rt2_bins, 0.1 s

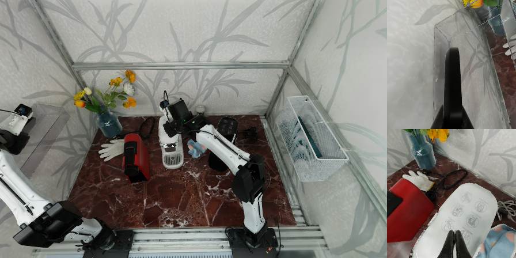R 421 54 282, 58 50 -64, 65 -76 0, 0. L 262 550 428, 69 43 -58, -8 -75 -65, 16. Camera -120 -58 903, 64 0 -77, -1 -100 -1

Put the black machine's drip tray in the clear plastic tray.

0 128 128 128 128 128 128 255 128 130 125 125 129 128 255
